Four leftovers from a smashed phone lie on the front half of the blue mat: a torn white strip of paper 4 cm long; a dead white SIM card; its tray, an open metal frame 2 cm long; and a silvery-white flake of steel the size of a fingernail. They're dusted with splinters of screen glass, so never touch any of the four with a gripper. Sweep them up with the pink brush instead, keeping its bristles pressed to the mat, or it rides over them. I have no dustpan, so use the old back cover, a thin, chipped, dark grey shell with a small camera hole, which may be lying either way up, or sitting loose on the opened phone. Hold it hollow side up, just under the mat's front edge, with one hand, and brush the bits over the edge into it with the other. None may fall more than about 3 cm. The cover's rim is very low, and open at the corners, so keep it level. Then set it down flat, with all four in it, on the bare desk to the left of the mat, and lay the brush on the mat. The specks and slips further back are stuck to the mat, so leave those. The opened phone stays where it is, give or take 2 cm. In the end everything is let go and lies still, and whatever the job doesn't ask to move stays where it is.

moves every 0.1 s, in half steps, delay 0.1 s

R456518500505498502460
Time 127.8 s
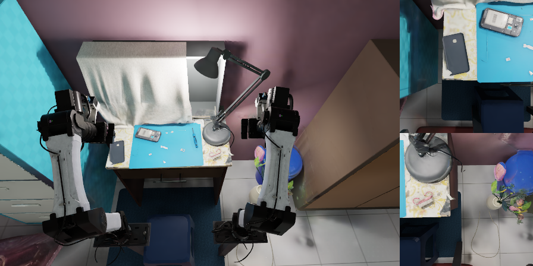C556 R557667363500588548600499502095 L419668357497589546600502502095

R413536498510496502460
R379546495515496504465
R377536501523502503484
R386532510528510505492
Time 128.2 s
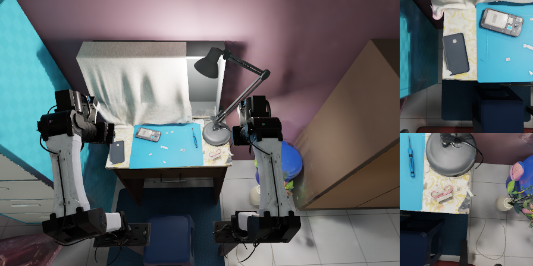C556 R541675361495588547599500511044 L419668357497589546600502502095

R387534516528512505500
R388534520529516506500
R389530522530516508500
R387528523531516510500
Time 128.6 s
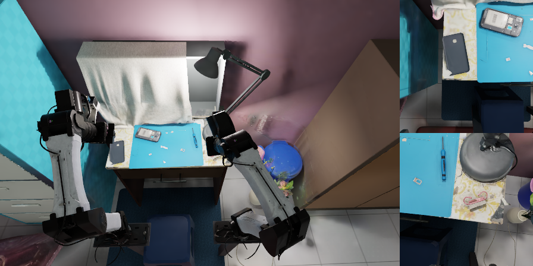C556 R520685359492584554599499517040 L419668357497589546600502502095

R385532523528516509500
R381536523528514509500
R378536522528514509500
R378534520529512511500
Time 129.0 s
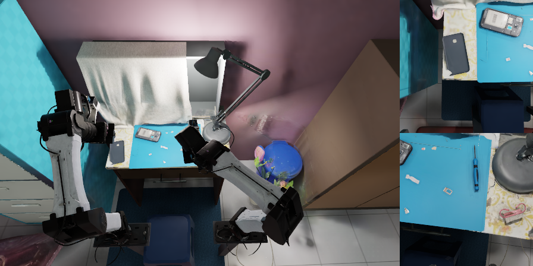C556 R499693358490578561598498519040 L419668357497589546600502502095

R375534519529512511500
R377534519529510511500
R376534517527508512500
R371526517528508514500
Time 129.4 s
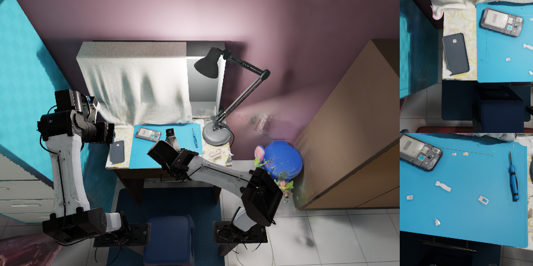C556 R479704358489573567598497520040 L419668357497589546600502502095

R363518518530506517500
R359512518532506516500
R360514515532504516500
R362516514529504515500
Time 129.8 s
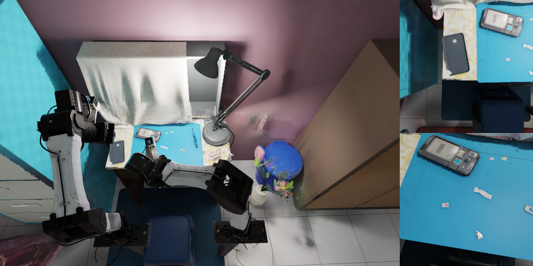C556 R458713358486566574598497522040 L419668357497589546600502502095

R364520511528504514500
R364520511528504514500
R365524508527502512500
R373524505526502510500
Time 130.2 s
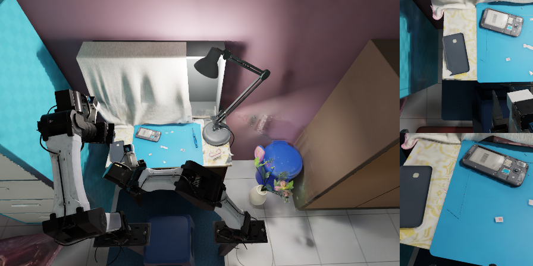C556 R435721358481558579597498524040 L419668357497589546600502502095

R379524504526502508500
R396518503522502505500
R409516504521502503500
R431512503518502501500
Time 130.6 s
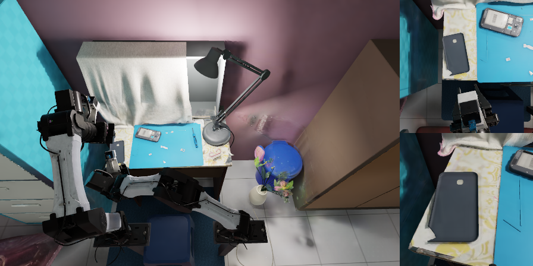C556 R415728358477550584597501526040 L419668357497589546600502502095

R444510503517502499500
R463506501514502496500
R476504500512502497500
R490502498509504496500
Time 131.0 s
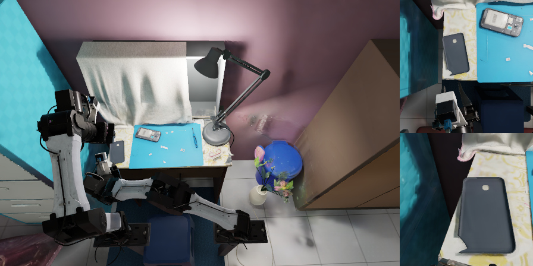C556 R406730358475545586596502527040 L419668357497589546600502502095

R497500499506504495500
R497500499506504495500
R502502499506504495500
R502506499506504495500
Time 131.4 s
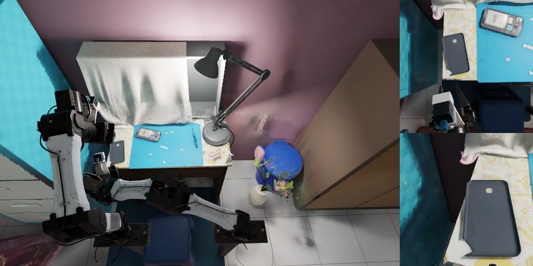C556 R405730358475544586596502526040 L419668357497589546600502502095

R504508498506502493500
R503508497506502493500
R503508497506502493500
R504508498504502494500
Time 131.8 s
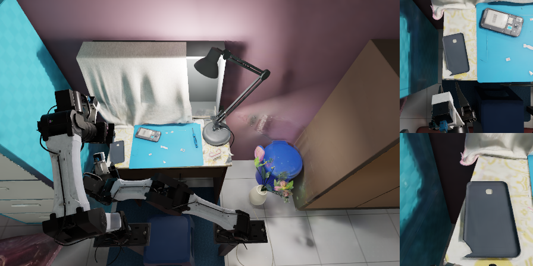C556 R405729358475544587596502526040 L419668357497589546600502502095

R503508497505502496500
R503508497505504496500
R503508497505504496500
R503508497504502494500
R503508497504502494500
R503508497505502496500
R503508497504502494500
R504508498504504494500
R503508497504502494500
R503508497505502496500
R501508497505502496500
R501508497505502496500
R501508497505502496500
R501508497505502496500
R501508497505502496500
R501506497505502496500
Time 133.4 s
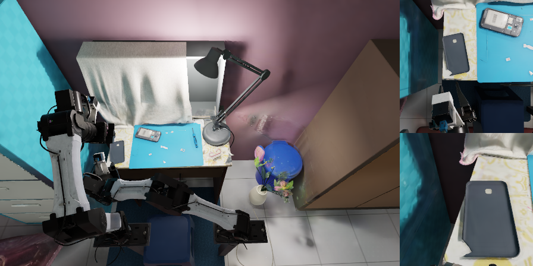C556 R405730358476544587596501526040 L419668357497589546600502502095

hold
hold
R499492503
R499490503
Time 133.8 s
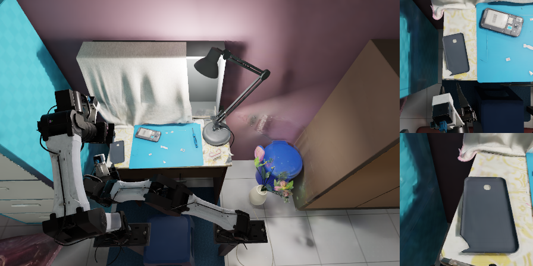C556 R406732358477543587597499526040 L419668357497589546600502502095

R499492503
R498492501
R496496506
R492498512
R492500512
R492504517
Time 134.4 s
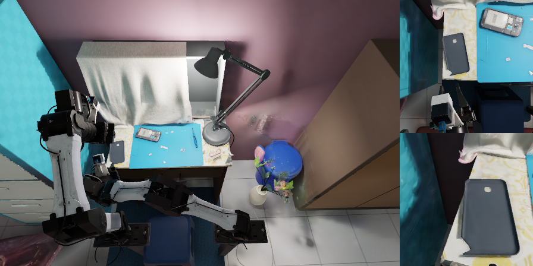C556 R405731358477543588597499526040 L419668357497589546600502502095

R494506520499500503500
R494504520
R494504520
R494504525498498505500
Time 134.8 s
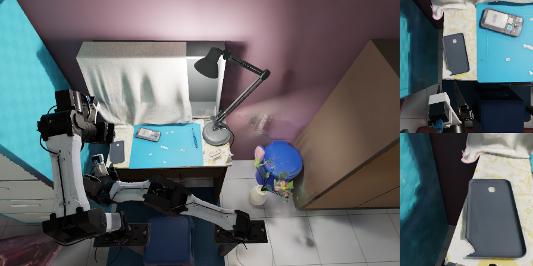C556 R404732358477542588596498526040 L419668357497589546600502502095

R494506525
R492508526
R491514524
R489514520496496502500
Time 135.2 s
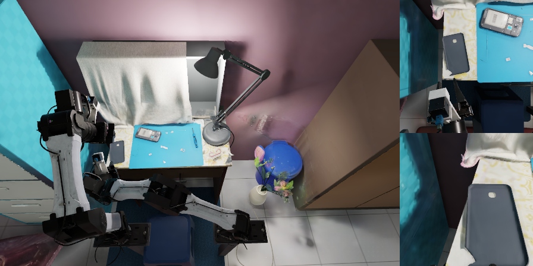C556 R403732361476541588597499526040 L419668357497589546600502502095

R489512520497496503500
R488508523495496504500
R488504523496496506500
R488504523496496506500
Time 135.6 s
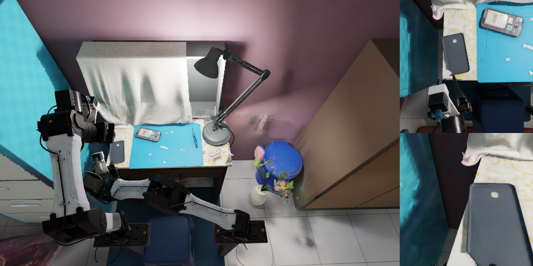C556 R402734363476541588596499527040 L419668357497589546600502502095

R488508523495494504500
R488508521495494504500
R488510523495494504500
R488510523495496504500
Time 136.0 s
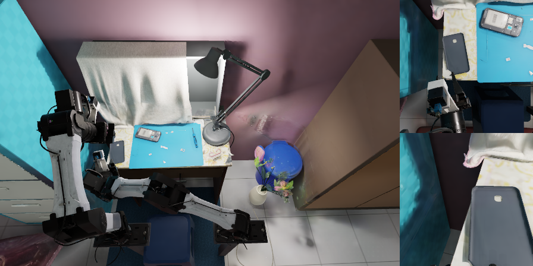C556 R401735365475541588596500528040 L419668357497589546600502502095

R488506521496496506500
R488508521496496506500
R489512520495496504500
R489510518495496504500
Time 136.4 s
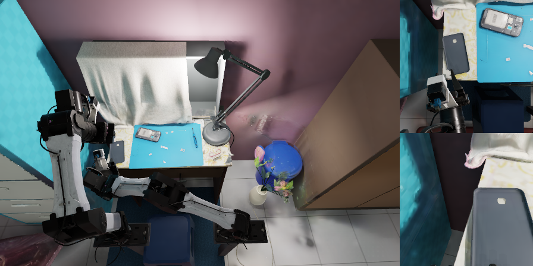C556 R400736367474541587596501528040 L419668357497589546600502502095

R491512519497496503500
R492516517
R494514516
R494516516495496504500
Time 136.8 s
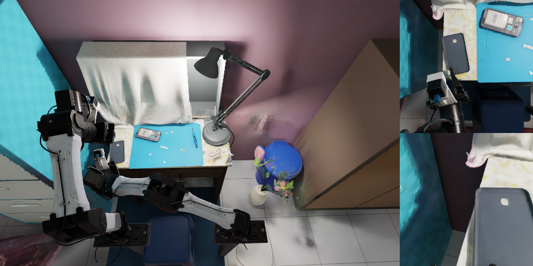C556 R400738368474541587596501528040 L419668357497589546600502502095

R494514516495496504500
R494512516495498504500
R494516516
R493518514
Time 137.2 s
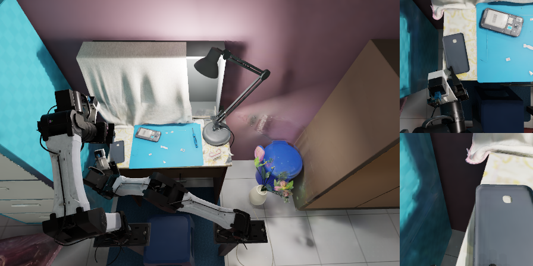C556 R399740369474541587596501529040 L419668357497589546600502502095

R495518513
R496522515
R498528514
R499532513
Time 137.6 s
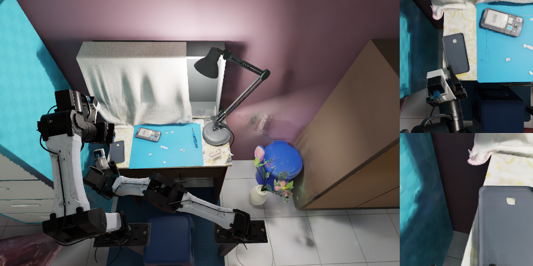C556 R398740369473540587596502529040 L419668357497589546600502502095

R500538515
R500500500500500500500
R500500500
hold
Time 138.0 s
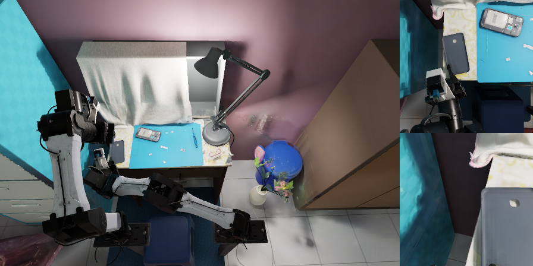C556 R398740370473539588596503528040 L419668357497589546600502502095

R504502505
R504502505
R504502505
R510504507
R512508508494502496500
R514510507493500494500
R513512505493500494500
R513516505494500496500
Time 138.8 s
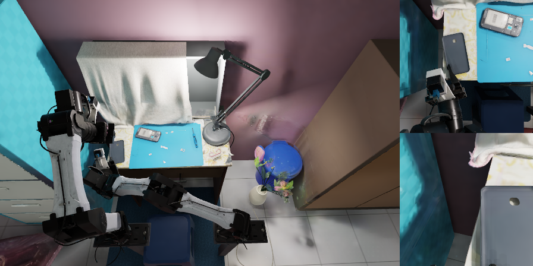C556 R398740370473540588596503528040 L419668357497589546600502502095

R513516505494500496460
R513514505494500496460
R510514502492500497483
R506514499492498497500
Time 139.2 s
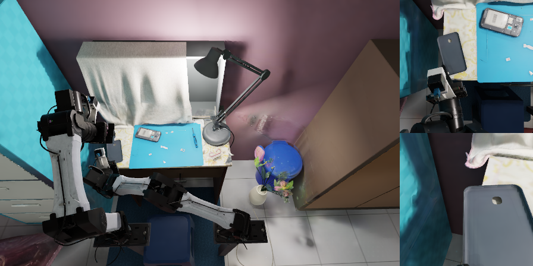C556 R399740371474539588596502527002 L419668357497589546600502502095

R506514499492498497500
R506514499492498497500
R506514499492498497499
R506514499492498497499
R506514499494498496499
R506514499494498496499
R506512499496498495499
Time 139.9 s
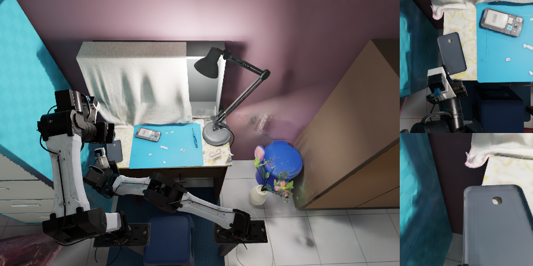C556 R399740371474540588596502527001 L419668357497589546600502502095

R506512499495498494499
R506512499497498493499
R506512499498498495499
R504512500498498495499
R506512499498498495499
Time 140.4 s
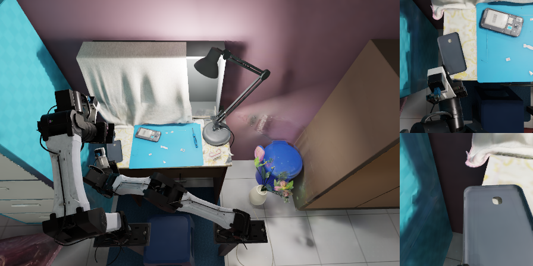C556 R399741371474540588596502528001 L419668357497589546600502502095

R506512499498498495499
R506512499498498495499
R506514499497498493499
R506514499497498493499
R506514499497498493499
R504512500498498495499
R504512500498498495499
R504512500498498495499
R504512498498498495499
R506512499498498495499
R504510500498498495499
R504512500498500495499
R504512498498498495499
R504510500
R506512499
R506512499
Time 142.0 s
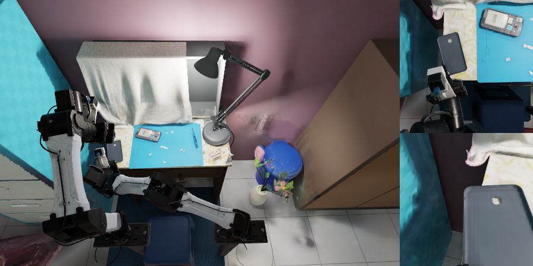C556 R399741371474541587596502528001 L419668357497589546600502502095

R506514499
R506514499
R506512499
R506512499
R506512499
R505488498
R506462495
R511440491 L504502500
R515418489499496498499 L510506502
R542420477503486503499 L540522506499494498500
R565422468507474510499 L569534512501490497500
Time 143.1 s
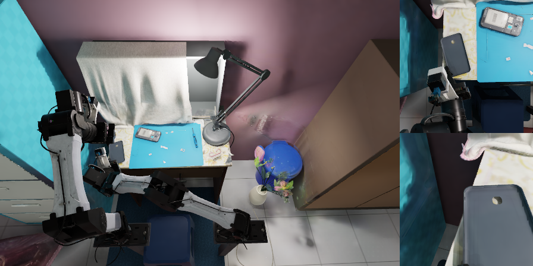C556 R403740369476547585595495530001 L420669358497589545600502502095

R583426460508464518499 L597544515503486497500
R576424463510456526499 L603544519505476498500
R571426463512452532499 L603546524507470497500
R568426460514448531499 L601546529507466497500
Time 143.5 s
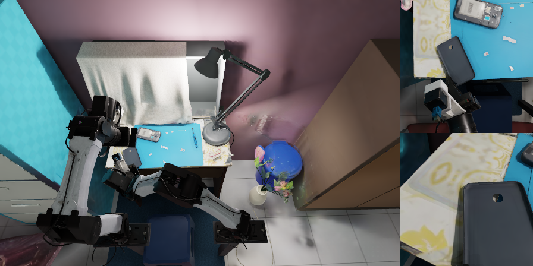C556 R425740361466552578589491544002 L438679359499591542600500500095

R566424457514446531499 L600550532506462495500
R567426454516446530499 L602556535506462495500
R569426453516444530499 L603560534506464495500
R569426453516444530499 L605558533506464495500
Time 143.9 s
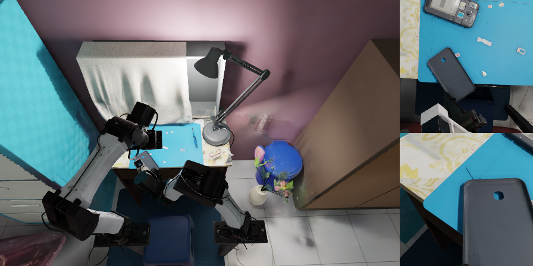C556 R446740353448553567577495564001 L458688361497591541600499509095

R570424451518442529499 L606556535506466495500
R570424451518442529499 L608556534506466495500
R571424448520440528499 L611550535506468495500
R571424448521440528499 L615542536510470493500
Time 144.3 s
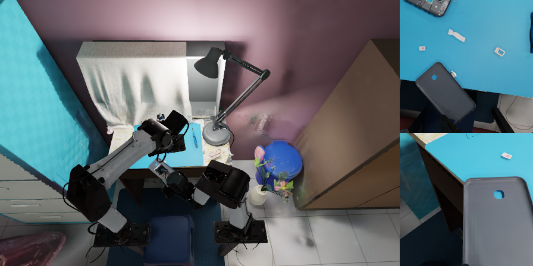C556 R467740345434554552561500579001 L477701364494592538598499520095

R574426445521438528499 L617540535510470493500
R575432442523434527499 L615544531508472494500
R571444444524434524499 L613546530506472495500
R567464439522430519499 L612550528505472496500
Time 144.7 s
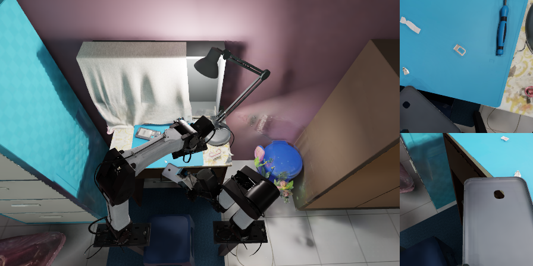C556 R487736339421549537544504589001 L497710369493592538595495530095

R545498444519430513499 L606548525505474498500
R528524450517432512499 L599548521504476498500
R509536461516438510499 L581544514501478502500
R496526482522446514499 L566540510500480504500
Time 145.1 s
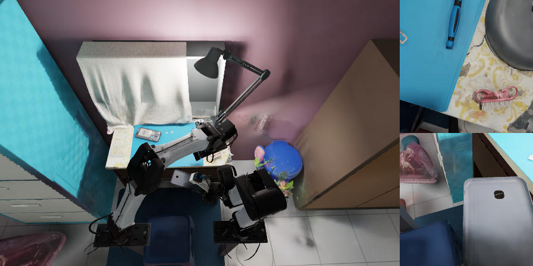C556 R498740334413547517523508597001 L518719374495592539591489539095

R490508502530456517499 L546532504499484507500
R490506507529464515499 L530528499498486510500
R492502506524472513499 L514520496499490512500
R493496503521480512499 L502516495499492512500
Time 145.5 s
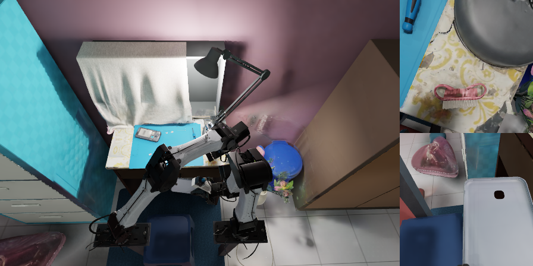C556 R499746332410544502505506600001 L530724376495592538588486545095

R491490504518486511499 L489512490499494513500
R491488504516490510499 L485508491499496513500
R491486509515492509499 L485508491499498513500
R491486509512492508499 L486508493499500512500
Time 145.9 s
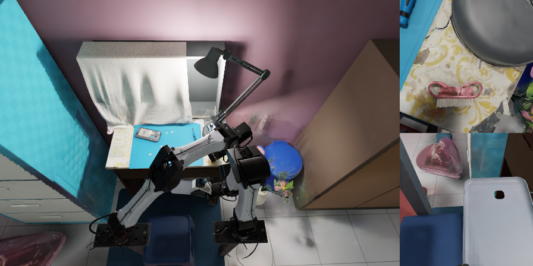C556 R499747332410543499501504600001 L531725376494592538587487548095

R492486510512494508499 L486510493499500512500
R492486510512494508499 L486510493499500512500
R492484510512494508499 L486510493499500512500
R492484510512494508499 L486510493499500512500
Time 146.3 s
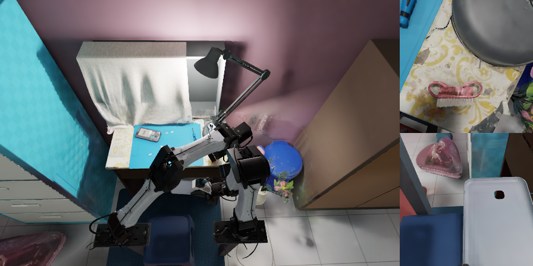C556 R499747332410543499500503600001 L531724376494592538587487548095

R492484510512494508499 L486510493499500512500
R491484513513494509499 L489508494500500511500
R491484513513494509499 L494504496501500508500
R491484515513494509499
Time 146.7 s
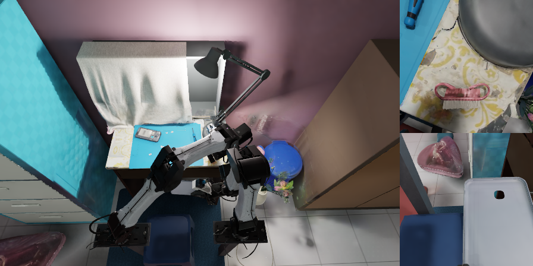C556 R499747331410543498500503600001 L529726376490592537587490548095

R491484513512496508499
R491484513512496508499
R492486510512496508499
R492486510510496508499
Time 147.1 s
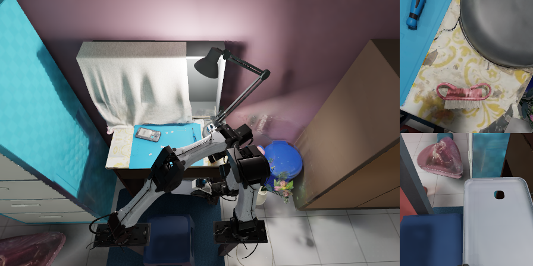C556 R499747332410543498499503600001 L529726375489592538588491547095

R492486510510496508499
R492486510510496508499
R492486510510496508499
R492486510510496508499
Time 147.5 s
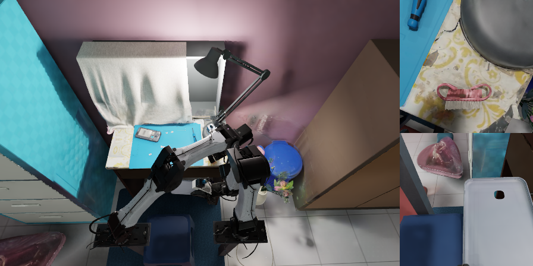C556 R499747332409542498499503600001 L529726375489592538587491548095

R493488510510496507499
R494490507509496505499
R496494506505498502499
R497496503
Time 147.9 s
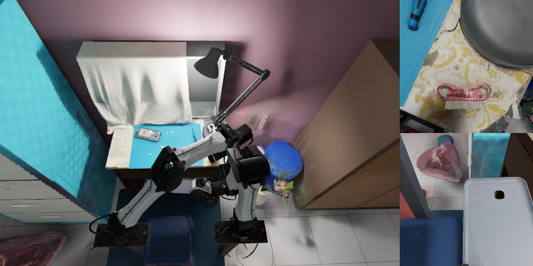C556 R498746332408540498498500600001 L529726375489592538587491548095

R497496503
R497496503
R497496503
R497496503
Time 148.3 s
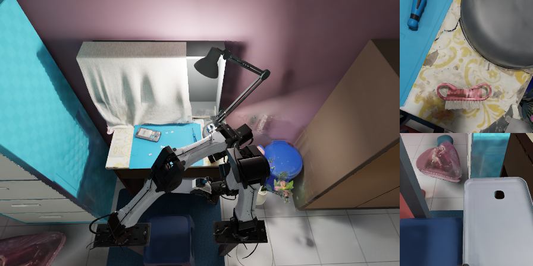C556 R498746332408540498498500600001 L529726375489592538587491548095

R497498503 L491518515497500503500
R497498503 L485534529494502507500
R499498503 L484534527494502507500
L478536525495502509500
L478530525494502507500
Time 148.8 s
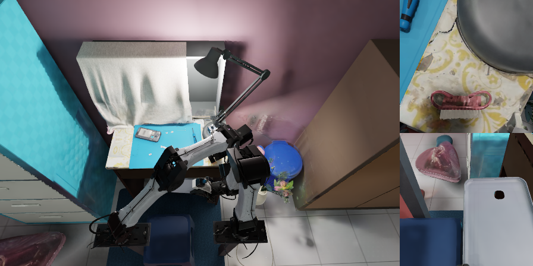C556 R498746333408540499498499600001 L529730377487592537588494547095

L485520520495502504500
L488524517
L488526512497502503500
L490526511497502503500
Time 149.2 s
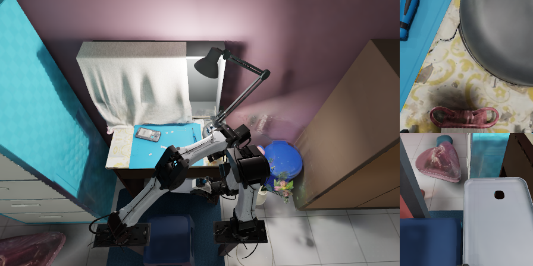C556 R498746333408540499498499600001 L528733379485592536588496547095

L489528509
L487532510496502506500
L489530509
L489530509
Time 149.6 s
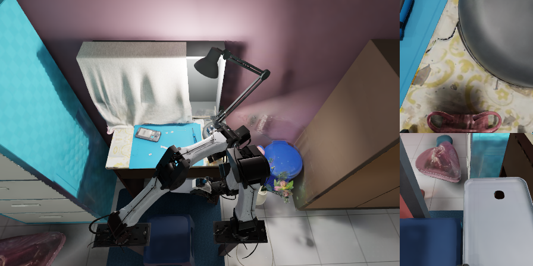C556 R498746333408540499498499600001 L528736379484592535589498546095

L490524511
L490518511
L490514511
L490510511
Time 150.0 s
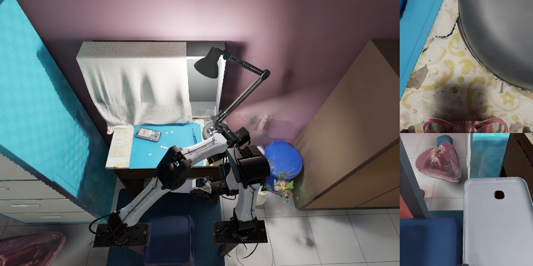C556 R498746333408540499498499600001 L528739379483592535589499546095

L489508509
L489508509
L489508509
L489508509
L489508509
L489508509
L489508509
L489508509
L488508508
L491508504
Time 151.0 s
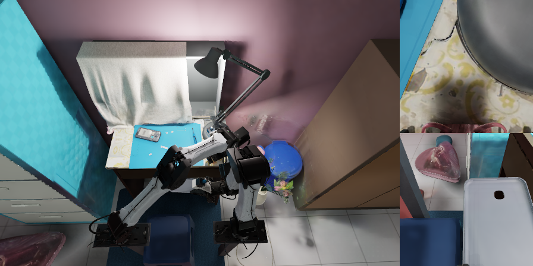C556 R498746333408540499498499600001 L527739380483592535589499546095

L496504502
hold
hold
L500498500500500500460
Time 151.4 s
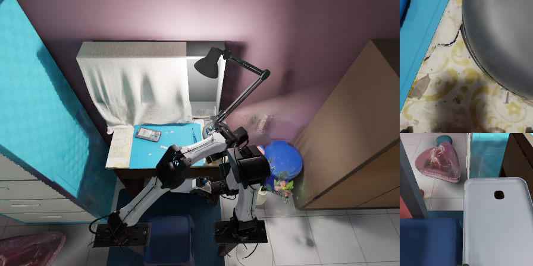C556 R498746333408540499498498600001 L526740381482592534589500546095

L500498500500500500460
L500498500500500500460
L502498499500500500460
L502498499500500500460
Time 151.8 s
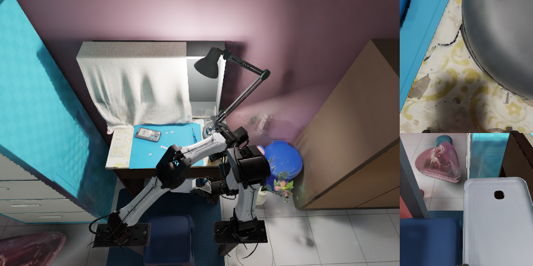C556 R498746333408540499498498600001 L526740381482592534589500546063

L501498502500500500460
L500498500
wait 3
L492470497
L481442493
L466428498500506500490
L452412502502512499490
L438416519505526498490
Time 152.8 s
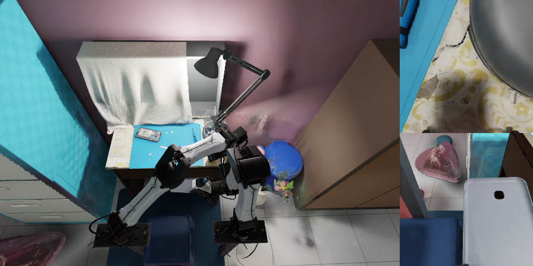C556 R498746333408540499498498600001 L523739380480592533589503545063

L439426539510538493490
R479502516500492496499 L442444551513548490490
R458502532499486492499 L449456558514554487490
R445504547497482488499 L459460560514558487490
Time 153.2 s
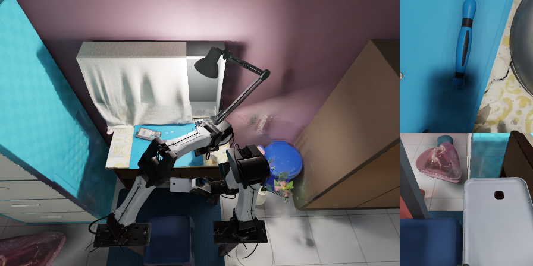C556 R496745335408540497496497600001 L508734383482592535595507531063

R448514545493486484499 L466458560515562484490
R473526519485494482499 L468454561517562484490
R494532496482500484499 L469452558517562484490
R508530483483502486499 L493452547517550484490
